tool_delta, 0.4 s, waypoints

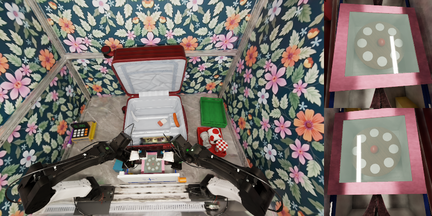R 12 808 264, -60 80 -2, 2 4 100, 0. L -140 803 265, 61 79 -6, -3 -5 -100, 0. Camera 897, -1 77 64, 100 2 0

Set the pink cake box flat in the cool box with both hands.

R508524516488509495500 L511473515512507508500
